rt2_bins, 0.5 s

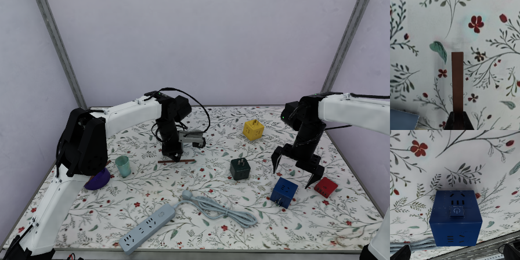R 265 -274 90, -21 14 -97, -58 -82 1, 94. L 379 89 45, -3 -15 -99, -99 -11 5, 9. Camera -162 1 650, 76 3 -65, 2 -100 -2

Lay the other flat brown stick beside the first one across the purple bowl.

0 128 128 128 128 128 128 0 136 183 144 128 129 168 255
